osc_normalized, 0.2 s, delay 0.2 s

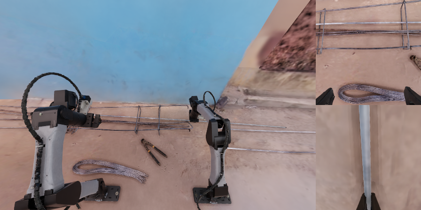R 488 -279 14, 15 -10 -98, -99 6 -16, 8. L 277 351 300, 48 1 -88, -2 -100 -2, 93. Camera -53 12 828, 65 -1 -76, 2 -100 2

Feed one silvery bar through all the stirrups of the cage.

[-0.009, -0.064, 0.172, -0.010, 0.002, -0.003, -0.21, 0.000, 0.000, 0.000, 0.000, 0.000, 0.000, -1.00]
